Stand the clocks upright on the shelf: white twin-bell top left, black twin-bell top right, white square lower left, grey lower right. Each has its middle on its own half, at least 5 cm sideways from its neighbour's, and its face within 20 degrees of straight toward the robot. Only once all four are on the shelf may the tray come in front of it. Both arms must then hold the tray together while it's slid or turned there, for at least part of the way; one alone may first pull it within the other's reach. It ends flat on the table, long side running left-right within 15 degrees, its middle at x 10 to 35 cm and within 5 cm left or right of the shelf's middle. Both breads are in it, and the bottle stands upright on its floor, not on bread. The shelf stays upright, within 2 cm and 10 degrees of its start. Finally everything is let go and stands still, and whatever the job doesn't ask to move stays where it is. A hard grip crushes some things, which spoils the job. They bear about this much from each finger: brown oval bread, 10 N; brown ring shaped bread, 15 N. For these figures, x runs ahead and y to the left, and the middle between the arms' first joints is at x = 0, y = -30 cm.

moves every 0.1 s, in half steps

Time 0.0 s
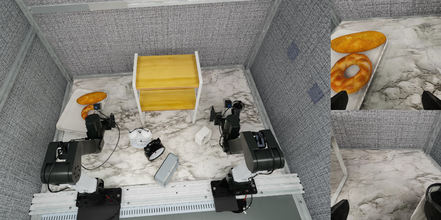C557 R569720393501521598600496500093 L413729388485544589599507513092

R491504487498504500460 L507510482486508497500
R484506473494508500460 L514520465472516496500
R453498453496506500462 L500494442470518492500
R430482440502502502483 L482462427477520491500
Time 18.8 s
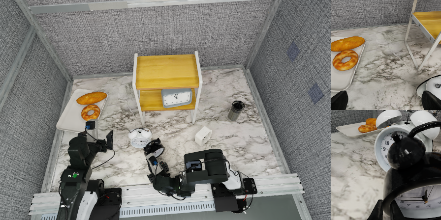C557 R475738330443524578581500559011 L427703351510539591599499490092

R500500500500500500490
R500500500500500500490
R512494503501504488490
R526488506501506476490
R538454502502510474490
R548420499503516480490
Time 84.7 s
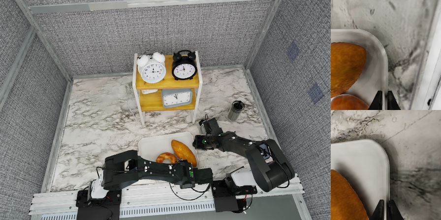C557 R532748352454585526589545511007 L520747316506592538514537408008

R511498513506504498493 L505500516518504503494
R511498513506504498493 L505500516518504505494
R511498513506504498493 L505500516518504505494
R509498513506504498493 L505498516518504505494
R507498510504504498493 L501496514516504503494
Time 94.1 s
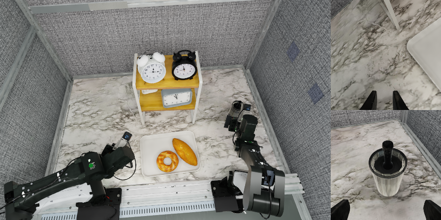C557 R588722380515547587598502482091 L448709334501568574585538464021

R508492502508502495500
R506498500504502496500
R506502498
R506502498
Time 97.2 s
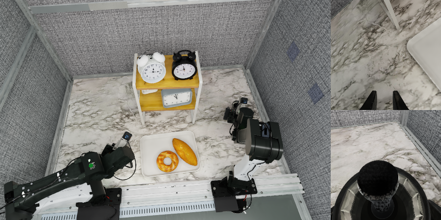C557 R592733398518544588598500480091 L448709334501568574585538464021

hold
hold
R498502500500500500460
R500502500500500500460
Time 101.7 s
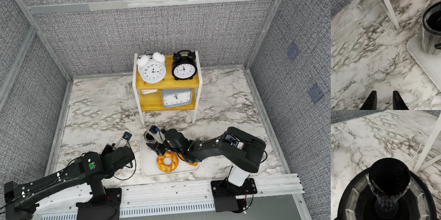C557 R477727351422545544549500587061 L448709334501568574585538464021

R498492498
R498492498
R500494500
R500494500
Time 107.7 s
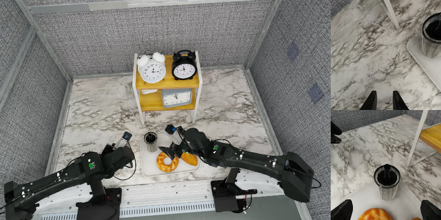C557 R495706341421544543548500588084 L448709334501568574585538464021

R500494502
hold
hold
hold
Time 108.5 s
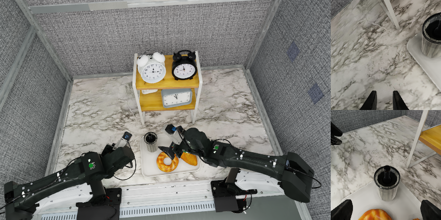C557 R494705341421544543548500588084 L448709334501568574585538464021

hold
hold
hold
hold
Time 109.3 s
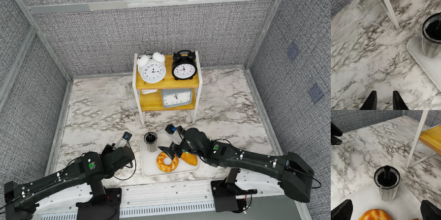C557 R494705341421544543548500588084 L448709334501568574585538464021

done
